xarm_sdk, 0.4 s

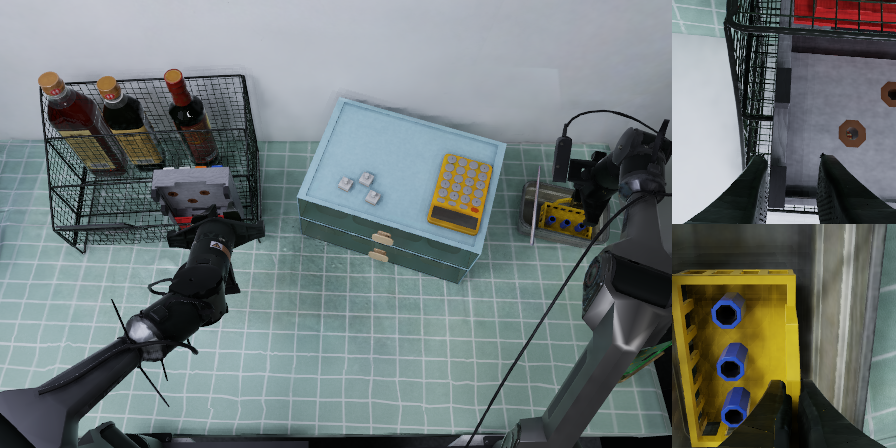R 457 -478 79, 13 -4 -99, 96 -25 14, 5. L 366 176 202, 82 6 -56, -11 99 -5, 19. Camera -1 1 937, 43 -1 -90, 0 -100 1
right.set_servo_cartesian([456.7, -477.6, 78.8, 172.0, 0.4, 75.0])
right.set_gripper_position(39)
left.set_servo_cartesian([366.4, 175.5, 201.7, -175.1, 55.6, -169.7])
left.set_gripper_position(165)

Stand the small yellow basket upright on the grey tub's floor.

right.set_servo_cartesian([459.4, -478.4, 70.9, 172.9, 0.9, 75.5])
right.set_gripper_position(0)
left.set_servo_cartesian([332.3, 187.3, 253.9, -155.2, 49.5, -140.8])
left.set_gripper_position(170)
